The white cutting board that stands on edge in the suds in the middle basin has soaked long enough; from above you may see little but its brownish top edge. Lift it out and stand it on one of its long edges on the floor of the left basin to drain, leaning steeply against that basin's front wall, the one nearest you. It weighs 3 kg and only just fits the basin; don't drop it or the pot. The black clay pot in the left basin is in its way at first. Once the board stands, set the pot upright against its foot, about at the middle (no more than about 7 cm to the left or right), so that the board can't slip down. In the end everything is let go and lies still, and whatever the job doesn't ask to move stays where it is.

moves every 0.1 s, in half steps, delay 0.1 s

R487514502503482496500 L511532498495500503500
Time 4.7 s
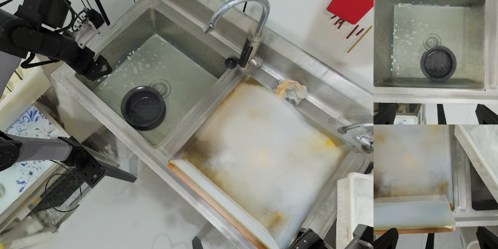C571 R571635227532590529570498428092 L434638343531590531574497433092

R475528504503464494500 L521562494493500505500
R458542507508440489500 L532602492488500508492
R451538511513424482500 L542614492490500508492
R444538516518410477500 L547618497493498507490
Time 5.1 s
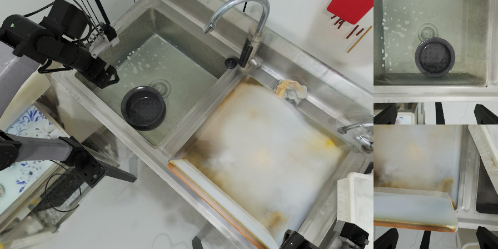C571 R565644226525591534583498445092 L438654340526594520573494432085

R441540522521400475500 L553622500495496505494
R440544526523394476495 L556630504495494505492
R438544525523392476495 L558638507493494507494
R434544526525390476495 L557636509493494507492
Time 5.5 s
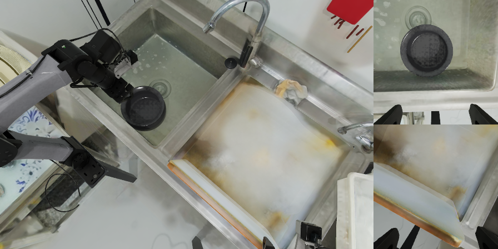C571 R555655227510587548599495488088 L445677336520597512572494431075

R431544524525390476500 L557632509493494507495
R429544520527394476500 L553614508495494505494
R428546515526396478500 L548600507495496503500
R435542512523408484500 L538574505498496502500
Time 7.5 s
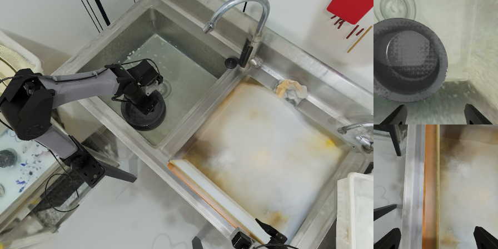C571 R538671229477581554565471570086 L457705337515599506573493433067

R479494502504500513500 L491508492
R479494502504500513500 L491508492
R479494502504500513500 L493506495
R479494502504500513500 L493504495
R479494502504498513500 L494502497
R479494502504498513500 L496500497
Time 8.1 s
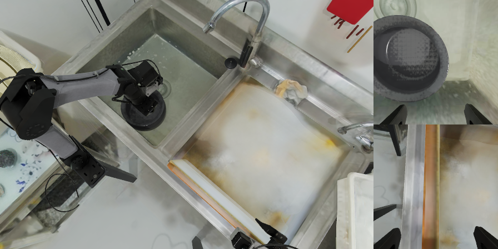C571 R538671229477581555565471570084 L456706336514599505574493433067

R479494502504500513500
R479494502504500513500
R479494502504500513500
R479494502504500513500
R479494502504500513500
R479494502504500513500
R484522507504500513491 L510528500
R488548510504500513491 L524554502
R492544509502500511495 L522550502
R500540512503500507494 L529556507
R505538515506500503494 L536556515505498493500
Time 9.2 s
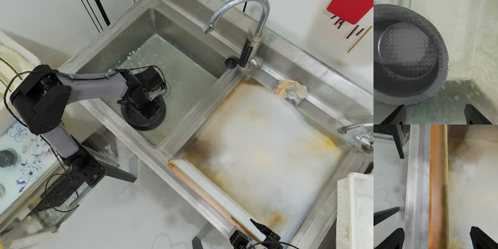C571 R538679230475580554565473571074 L458715335510599502574494433067

R502544513503500505500 L540566515505500493500
R502540513503500505500 L534576512505500493500
R502528513 L530576514506500491500
R500522510 L528572515508498491500
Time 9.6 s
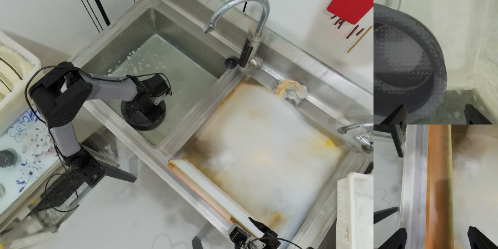C571 R539686231475580554565472571072 L460728334509600501574494433067

R497514508503500505500 L523546517508498491500
R493506507503500507481 L521538516508500491500
R493504505503500507481 L519532516508500491500
R488506500499500508490 L516536513505500493500
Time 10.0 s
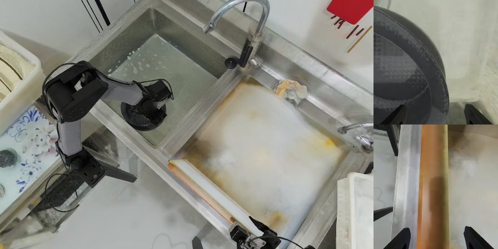C571 R540686233476578557564469570054 L462735335511599503574494433067

R485510495494500511500 L511536508503500494500
R485510495494500511500 L511528508505500495500
R485510495494500511500 L511516508505500495500
R485510495494500511500 L511514508503500494500
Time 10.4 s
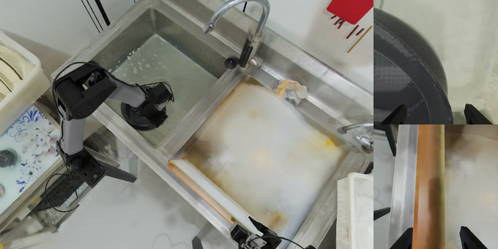C571 R540686233476578557564469570054 L462739335511599503574494433067

R485510495494500511500 L509516508
R485510495494500511500 L507520507
R485510495494500511500 L507520505
R485510495494500511500 L507518507
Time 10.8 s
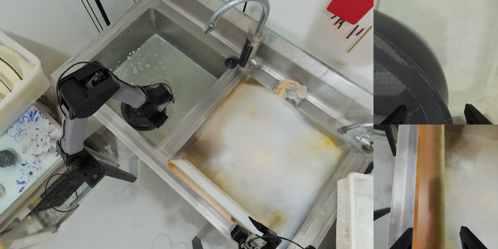C571 R540686233476578557564469570054 L462742336512599503574494433067

R485510495494500511486 L507512507503500496481
R485510495494500511486 L507506507503500496481
R485510493494500511492 L507502507503500496491
R485510495494500509500 L507502505
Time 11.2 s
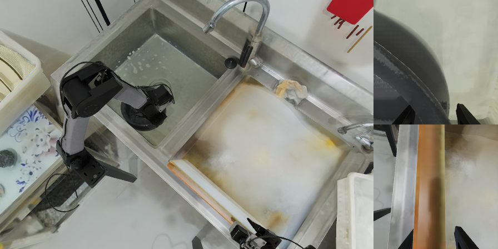C571 R540686233476578557565469570041 L463743336512599503574493433048

R487510495496500509500 L505502505
R487510495496500509500 L505502505
R487508495496500509489 L505502505503500496484
R487510495496500509489 L505502505503500496484
R489508496497500508493 L503502505503500496492
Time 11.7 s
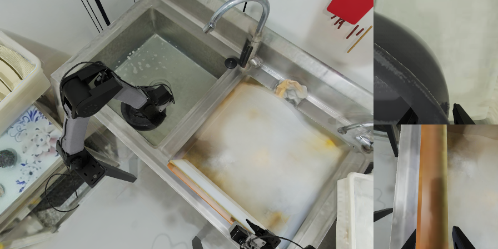C571 R539686232474579556565471570032 L463743336512599504574493433033

R492502499499502506500 L503502505
R492502499499502506500 L505502505
R492502499499502506500 L505500505
R492502499499502506468 L505500505502500498467
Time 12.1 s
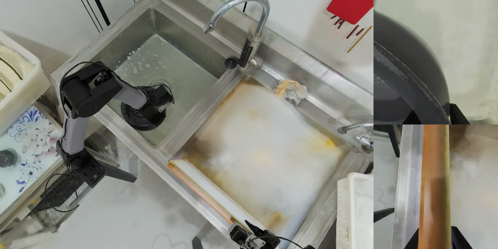C571 R539686232474579555564471571029 L463743336513599503573493433028

R492502499499502506468 L505500505500500498467
R494498501501504508475 L501500508502498500478
R495498503501504508475 L500500510504500501478
R495498503501504506475 L500500510504500501478
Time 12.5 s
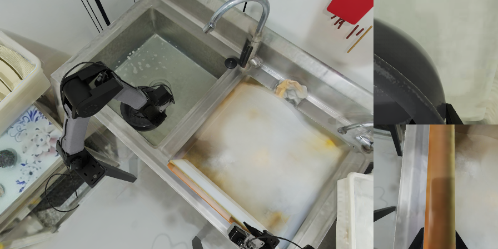C571 R539686231474580554564472572026 L464743335514599503574492433023

R495498503501504506490 L500500510
R498498502501504506490 L500500510
R498500502501504506490 L500500510
R498498502501504508490 L500500510
R495498503501504508490 L500500510
R495498503501504506490 L500500510
R495498503501504506490 L500500510
R498498502501504506490 L500500510
R512486512504508501490 L508468522509500498490
R525474521509510494490 L516436533512498492490
R546462539514518488490 L526412556516498491490
R565450557522524482490 L538390578522498490490
R576442573526526478490 L549392607527500489490
R586432587533528474490 L558402629528500489490
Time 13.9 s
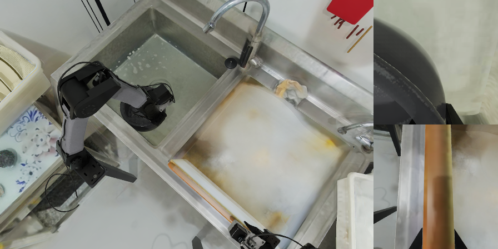C571 R540686232476581553567475569025 L465739336513599500574490434023

R585430601535534478490 L563414646529502487490
R585426615538540481490 L562428648528504489490
R500500500500500500490 L500500500500500500490
R500500500 L500500500500500500490
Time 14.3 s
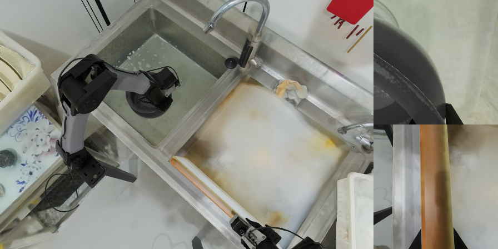C571 R540686236479583551571477566025 L472735350519598506575489435023

R499498492504494499490 L486498485
R501496494504496499490 L509472518
R505496497 L529456550520500491490
R506496499 L536452559525502488490
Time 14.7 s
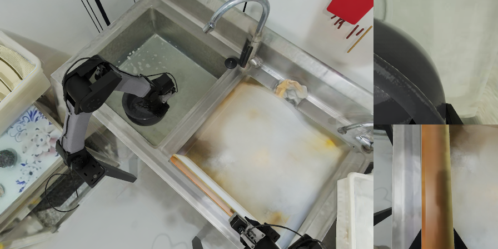C571 R540686235478583551570477568025 L467739342513599496577487437023

R506496499 L534452557523502488490
R506496499 L534452557522502490490
R506496499 L533452555522502490490
R506496499 L533452555522502490490
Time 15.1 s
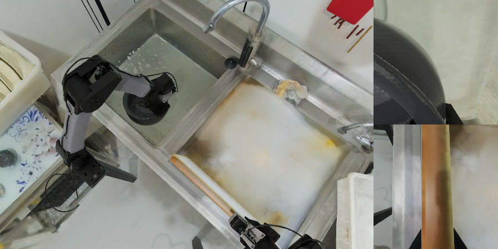C571 R540686235478583551570477568025 L467739342514599496577487437023

R508496499 L533452555522502490490
R508496501 L533452555522502490490
R508496501 L533452555522502490490
R508496501 L529454552522502492490
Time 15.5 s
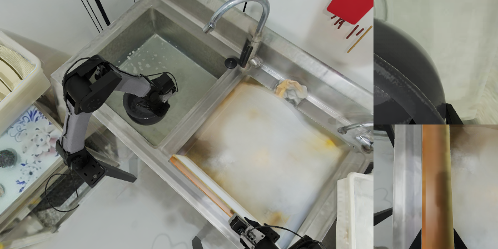C571 R540686235477583552569477568025 L468739343515599497576487437023

R508496501 L524458545520502493490
R508496501 L514466533515502495490
R506496501 L509470526513500496490
R506496499 L508470522511500496490
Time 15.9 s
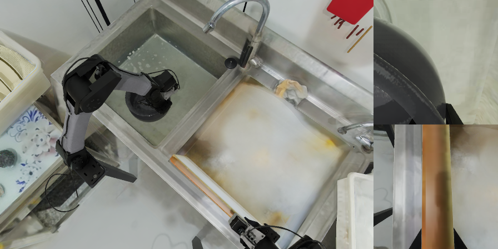C571 R540686235477583552569477568025 L470737346516599500576488436023

R506496499 L508470522511500496490
R513490508505502495490 L504460523510498500490
R519484516507504493490 L500450524509498504490
R528476525512508490490 L510448547511498504490
R538470536515510486490 L520448567514500501490
R548460548519512483490 L530454589516502499490
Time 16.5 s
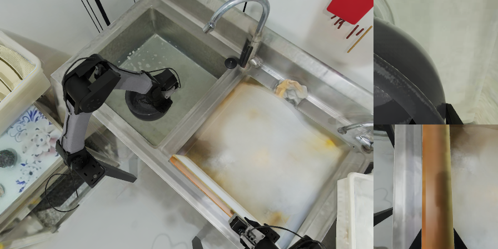C571 R540686235477582552569476568025 L472734348515599500576489436023

R558452560524516480490 L531468599516502499490
R568440574529520477490 L525488598516504503490
R578430586535522474490 L516506588511504508490
R579430590535524476490 L509516573506504509490
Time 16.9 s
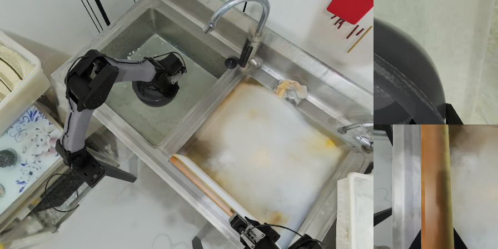C571 R540686235479583551571477567025 L480728364521597509575490435023

R578428594537526476490 L508514569506504509490
R578430596537528478490 L511510571511504506490
R574430597536528480490 L516508578516504501490
R574430597536530482490 L514514568516502499490
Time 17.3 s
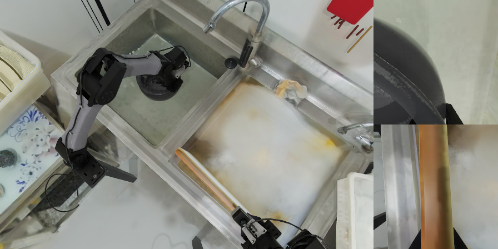C571 R542685239482584552576478561025 L483731372519598509575491434023

R572430597536530482490 L508520554514502501490
R500500500500500500490 L500500500500500500490
R500500500500500500490 L500500500
L502494502
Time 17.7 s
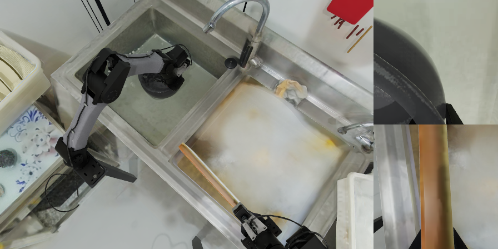C571 R542685240483584552577479560025 L483734374518598508574492434023

L503492507
L505492507
L505492507
R512492512505500495490 L493504503500500502490
R522486522508504489490 L484518499497502508490
R536474535515506484490 L480532496496502509490
R548466549520510479490 L478546496496502509490
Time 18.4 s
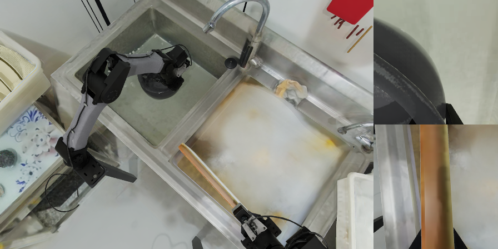C571 R542685239483584552577479560025 L482734373517598507574492434023

R557456563525514476490 L480554498497502508490
R567446575529518473490 L482556499499502506490
R569448580527522476490 L478554496499502506490
R568448582526526478490 L473552493497502508490
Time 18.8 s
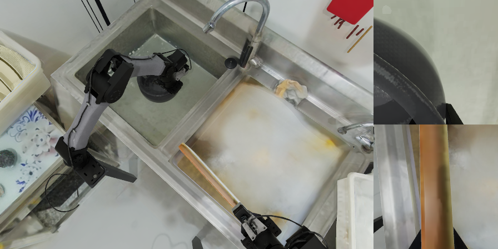C571 R542685240484584552578479559025 L480741371514599504574492434023

R566450581526528480490 L472548489497500508490
R566452581526530482490 L472546487495500507490
R564452581526530482490 L469550480492500509490
R564452581525532484490 L464558473488500510490
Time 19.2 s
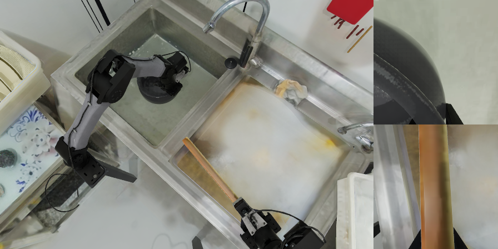C571 R542685243486585552582481554025 L480742370513599503574492433023

R564452583525532484490 L458568462484500511490
R564452585525534484490 L452580451479500512490
R563452587525534484490 L452578451479500512490
R563452587525536484490 L452578451479500512490
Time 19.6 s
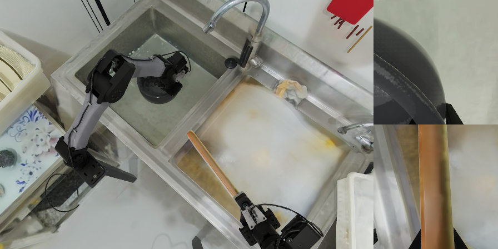C571 R543685246489585552586482549025 L480742371514599503574491433023

R565450589527536485490 L452578451479500514490
R500500500500500500490 L500500500500500500490
R500500500
L498504498
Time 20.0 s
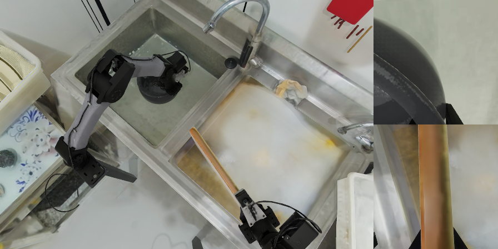C571 R543685247489585551586482548025 L480742371514599502574491433023

L498504500
L496504499
R514478521512500492490 L493512493496500501490
R531458540521502484490 L491520484493500503490
R539442552528502479490 L488528477489500504490
R550426562536502472490 L483536470487498504490
R556414571538504468490 L480542466483498505490
R564404581543506465490 L477550457480498507490
R569396588545508464490 L473558450477498506490
R574388593550510462490 L471564446474498507490
R579382600552512461490 L471564446476498508490
R584376605552516461490 L473564446476498508490
R588372610554518459490 L471564446476498508490
R591368612556518460490 L471564446476498508490
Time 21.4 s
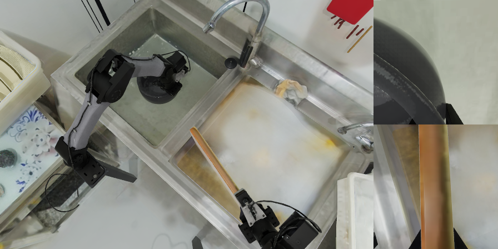C571 R543685247490585551587483546025 L480742371514599502574491433023

R593366615559518458490 L471564448476498508490
R594362617559516456490 L471564448476498508490
R594360619559516454490 L471564448476498508490
R596356619561516454490 L473564446476498508490
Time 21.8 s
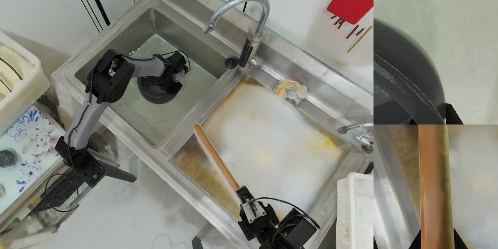C571 R543685249491586551589484543025 L480742371514599502574491433023

R596354619562516452490 L471564446476498508490
R598352622564516453490 L473562448476498508490
R598350622564516453490 L471562448476498508490
R599348624564516451490 L473562448476498508490
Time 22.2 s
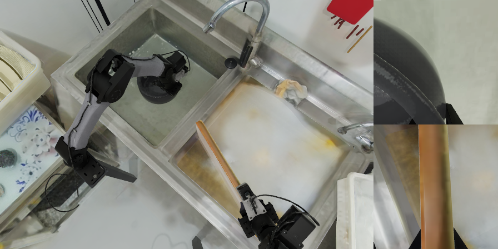C571 R544685250492586551590485540025 L480742371515599502574490434023

R599348624564518451490 L471562448476500508490
R601346626564518451490 L471562448478500508490
R601344626566518451490 L471562448478500508490
R601342626566518449490 L471562448478498508490
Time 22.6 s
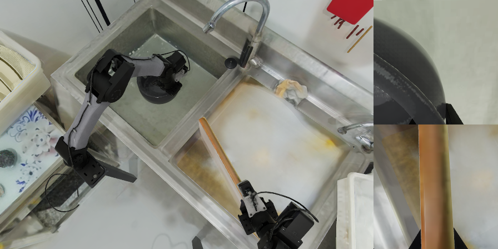C571 R544685252493586550592486537025 L480742371515599502574490434023

R601342626566518449490 L471564448478498508490
R601340626566518449490 L471562448478498508490
R603338627566518449490 L471562448478500508490
R603338627566518449490 L471564450478498508490
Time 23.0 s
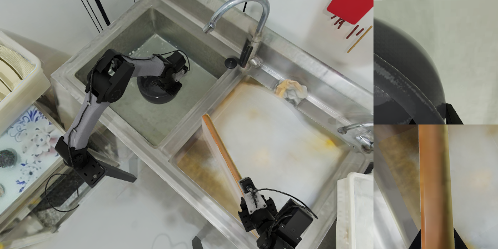C571 R544685254494586550593487534025 L480742371515599502574490434023

R603336627567520447490 L471562450478498508490
R603336627567520447490 L471562450478498508490
R604334629569520448490 L471562450478500508490
R604334629568520450490 L471562450478500508490
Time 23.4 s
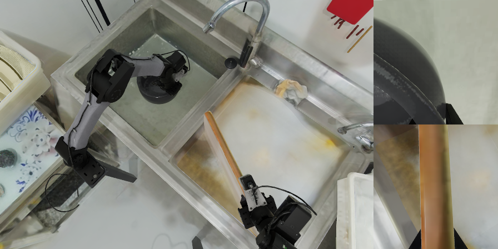C571 R545685255495586550594487532025 L480742371515599502574490434023

R604332631568522450490 L471562448478500508490
R604332631570522450490 L471562448478498508490
R604330631571524448490 L471562448478498508490
R604330631570524450490 L471562450478498508490
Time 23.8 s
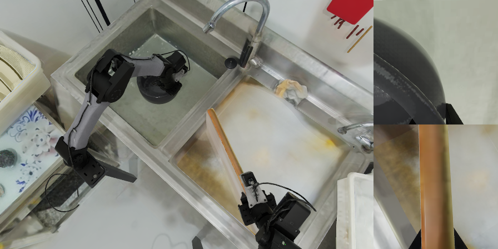C571 R545685257496586550595487529025 L480742371515599502574490434023

R604328631570524450490 L471562450478500510490
R604328631570524450490 L471562450478500510490
R604326631570524450490 L471562450478498508490
R602326631570526450490 L469562449478498508490
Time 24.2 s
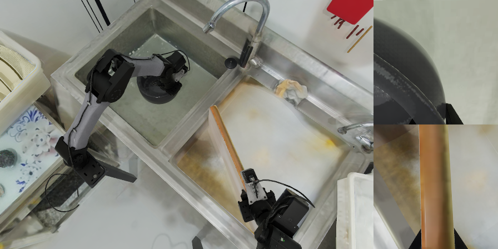C571 R546685259498587550596488526025 L480742371515599502574490434023

R602326631570526450490 L471562450478498510490
R604324631570526450490 L471562448478500510490
R604324631572526450490 L471562450478500510490
R604322631572528450490 L469562449478498508490
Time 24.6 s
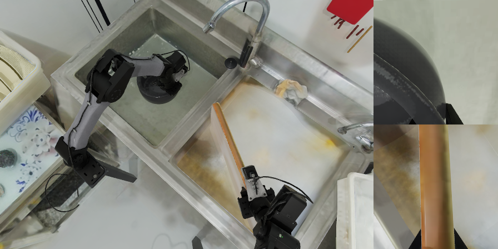C571 R546685261499587550597488523025 L480742371515599501574490434023

R602322631572528450490 L469562449478498510490
R602322631572528450490 L471562450478498510490
R604320631572528452490 L471562450478500508490
R604320631572530452490 L469562449478498510490
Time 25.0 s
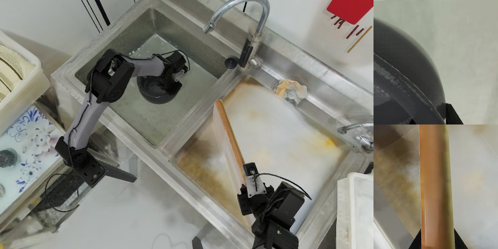C571 R546685263501587550597488520025 L480742371515599501574490434023

R600322628572528452490 L471562450478498510490
R599322626572528452490 L471562450478498510490
R578368604556522463490 L469562449478498510490
R558412582539516475490 L469562449478498508490
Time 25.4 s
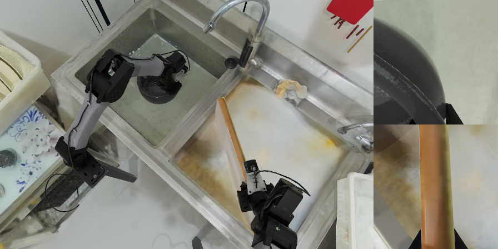C571 R546684265502587550598488517025 L480742371515599501574490434023

R529458550520512489490 L469562449478498510490
R502504521504508503490 L471562450478500510490
R504504521504508503490 L471562450478500510490
R508502522504508501490 L471562450478498508490
R508502522504508501490 L469562449478498510490
R506502521504508501490 L469562449478498510490
R506502521504508501490 L471562450478498510490
R508502522504508501490 L471562450478498510490
R506502521504508501490 L469562449478498510490
R506502521504508501490 L469562449478498510490
R526464546516510491490 L469562449478498510490
R545426567530512481490 L469562449478498510490
R558394582540512473490 L469562449478498510490
R572360595551514465490 L469562449478498510490
R578344604556516460490 L469562449478498510490
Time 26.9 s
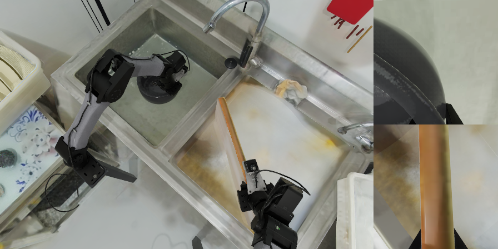C571 R546685265501587549598489517025 L480742371515599501574490434023

R583326615563518457490 L469562449478498510490
R589314624565520455490 L469562449478498510490
R594300631570522452490 L469562449478498510490
R595290635574524451490 L469562449478498510490
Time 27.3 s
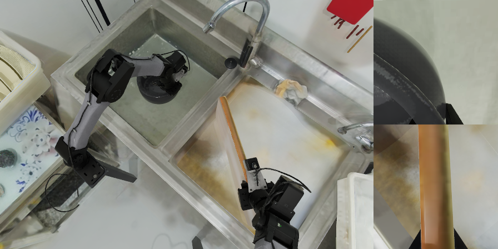C571 R547685266501588547598490515025 L480742371515599501574490434023

R597280638577526447490 L469562449478498510490
R594274639579526447490 L469562449478498510490
R596268642581528446490 L469562449478498510490
R594264643583530446490 L471562450478498510490
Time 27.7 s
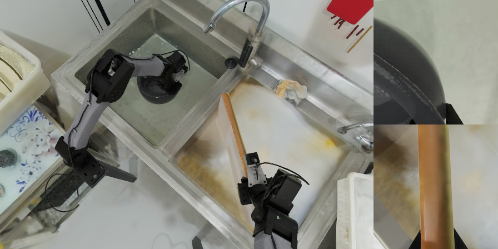C571 R547684269503589545599490512025 L480742371515599501574490434023

R593260645585530447490 L471562450478498510490
R591258645587532447490 L469562449478498510490
R591256645587532449490 L469562449478498510490
R589256645587534449490 L469562449478498510490
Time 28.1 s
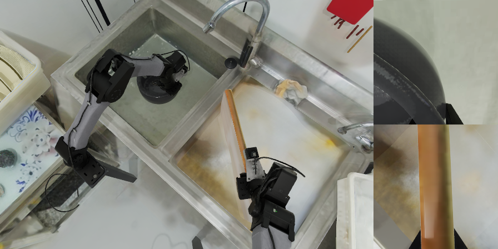C571 R547684272507590544599489507025 L480742371515599501574490434023

R587256646588534451490 L469562449478498510490
R585256644588534451490 L469562449478498508490
R583256643588536451490 L469562449478498510490
R583256643588536453490 L469562449478500510490
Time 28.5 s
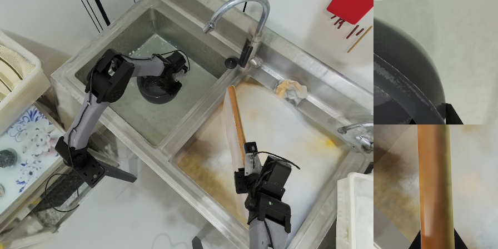C571 R546684275509590542599489503025 L480742371515599501574489434023

R583256643586536453490 L471562450478500510490
R585252646590536454490 L471562450478498510490
R585248648594536452490 L471562450478498510490
R581250643594536454490 L469562449478498510490
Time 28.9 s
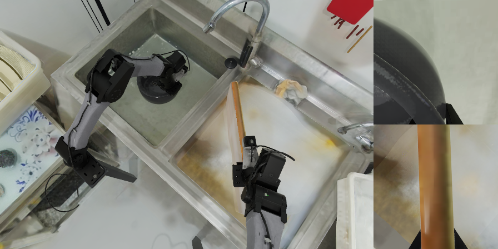C571 R545683279512591540599488498025 L480742371515599501574489434023

R582252641594538454490 L468562451478498510490
R579254643593538456490 L469562449478498510490
R577256642592538456490 L469562449478498510490
R575256642592540456490 L471562450478500510490
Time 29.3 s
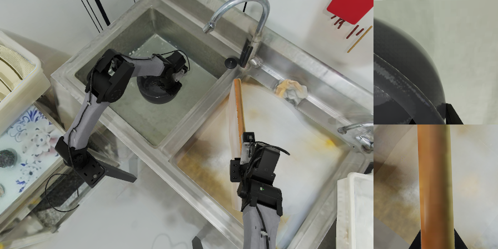C571 R544683282514591539599488492025 L480742371515599501574489434023

R574260640591540458490 L471562450478498510490
R572262639591540458490 L471562450478498510490
R570264637589542459490 L469562449478498510490
R568266639589542459490 L469562449478498510490
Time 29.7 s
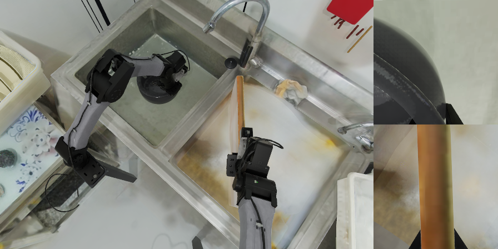C571 R542684285517591538598487486025 L480742371515599501574489434023

R566268636588544461490 L469562449478498510490
R565268634588544461490 L469562449478498510490
R563270634586544463490 L469562449478498510490
R563272634586544463490 L469562449478498510490
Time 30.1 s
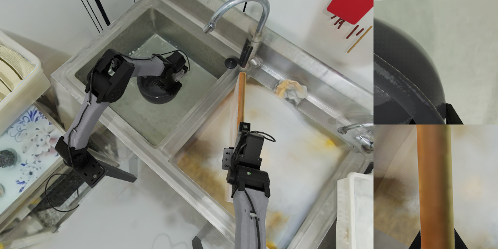C571 R541684289520591536597487479025 L480742371515599501574489434023

R561274633586544463490 L469562449478498510490
R559274631584544465490 L469562449478498510490
R558276629584544465490 L469562449478498510490
R556278628584544465490 L469562449478498510490
